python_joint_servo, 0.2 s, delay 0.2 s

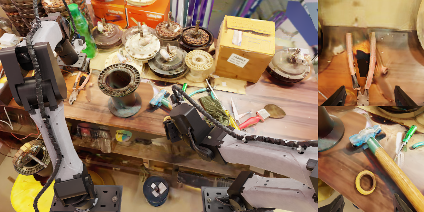R joints 48 69 24 0 19 18, 245 -44 66, 69 27 -67, 36 -93 0, 67. L joints 14 127 109 -62 4 22, 463 336 73, 19 -2 -98, -14 -99 0, 66. Camera -102 11 686, 55 0 -84, 1 -100 1
right.servo_j([0.835, 1.197, 0.411, -0.004, 0.335, 0.320])
right.gripper.move(0.067)
left.servo_j([0.250, 2.218, 1.908, -1.080, 0.072, 0.382])
left.gripper.move(0.066)

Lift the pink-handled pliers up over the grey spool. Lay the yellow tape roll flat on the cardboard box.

right.servo_j([0.857, 1.237, 0.397, 0.046, 0.361, 0.348])
right.gripper.move(0.069)
left.servo_j([0.269, 2.246, 1.939, -1.065, 0.075, 0.385])
